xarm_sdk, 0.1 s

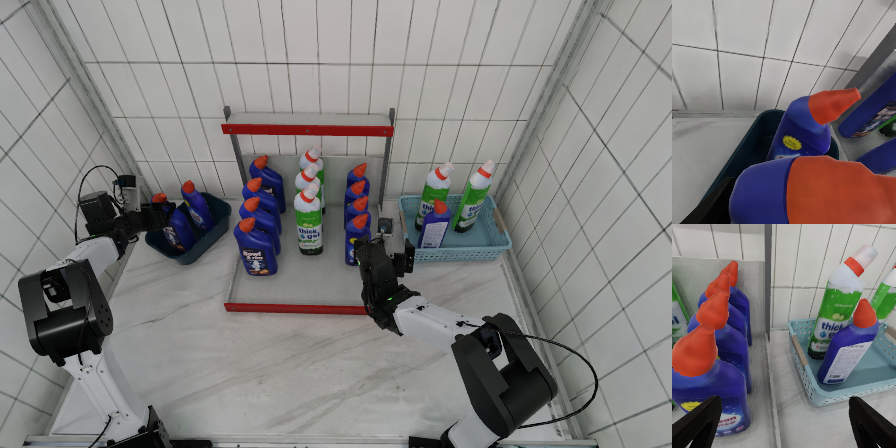R 431 -175 190, 94 -23 -25, -21 -97 9, 91. L 559 418 172, 88 -30 -37, -21 -94 27, 63. Camera -116 -57 900, 65 1 -76, 1 -100 0
right.set_servo_cartesian([431.4, -175.0, 189.7, 160.7, -74.7, 6.5])
right.set_gripper_position(838)
left.set_servo_cartesian([559.1, 418.1, 172.5, 144.0, -62.6, 20.6])
left.set_gripper_position(577)

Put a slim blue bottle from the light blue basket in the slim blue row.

right.set_servo_cartesian([442.0, -215.5, 177.4, 165.6, -72.0, 1.2])
right.set_gripper_position(849)
left.set_servo_cartesian([558.2, 417.5, 202.8, 143.8, -62.7, 20.6])
left.set_gripper_position(202)
